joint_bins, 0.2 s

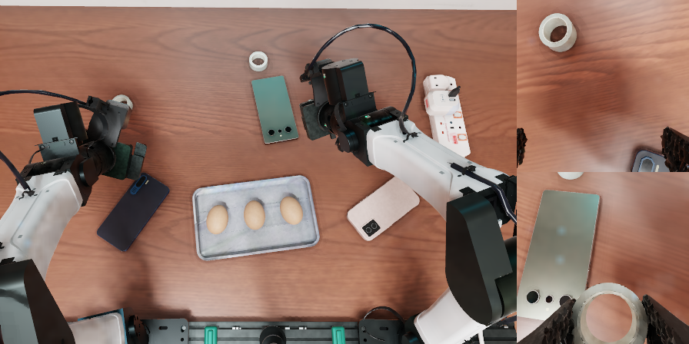R joints 21 107 65 -10 -1 -1, 439 -84 86, 57 23 -79, 38 -93 0, 43. L joints 12 87 44 -14 10 25, 356 309 83, 56 -3 -83, -23 -97 -12, 91. Camera 64 35 785, 32 -1 -95, 0 -100 1

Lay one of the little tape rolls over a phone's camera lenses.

135 119 117 128 129 130 101 126 139 137 135 123 114 214
